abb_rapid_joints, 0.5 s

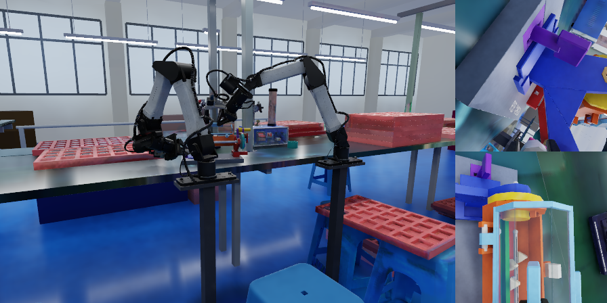R joints 60 115 99 -34 19 -29, 314 125 178, 59 36 -72, 81 -25 53, 8. L joints 30 109 49 -46 69 -6, 288 295 65, 38 -86 -35, 49 -14 86, 18. Camera -882 649 288, 89 -42 -18, -43 -90 0
T_ROB_R: MoveAbsJ [60.3,115.2,99.2,-34.1,19.4,-28.8], vmax, fine, tool0;
T_ROB_R: g_MoveTo 7.8;
T_ROB_L: MoveAbsJ [29.8,108.6,48.8,-46.3,68.7,-5.7], vmax, fine, tool0;
T_ROB_L: g_MoveTo 18.0;

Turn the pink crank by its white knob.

T_ROB_R: MoveAbsJ [60.0,117.4,101.4,-36.5,18.2,-27.5], vmax, fine, tool0;
T_ROB_R: g_MoveTo 0.0;
T_ROB_L: g_MoveTo 12.8;
